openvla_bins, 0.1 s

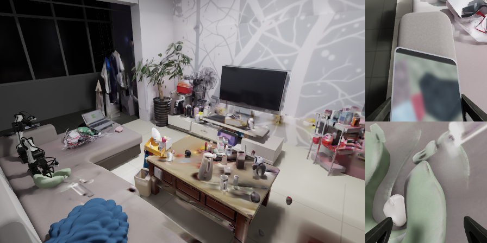R -1295 524 1922, 41 83 39, 36 24 -90, 93. L -2089 58 2726, 40 46 79, 77 30 -56, 81. Camera 1367, 0 -92 -39

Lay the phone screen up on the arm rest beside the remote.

128 133 130 131 126 131 254 128 131 130 126 129 127 107
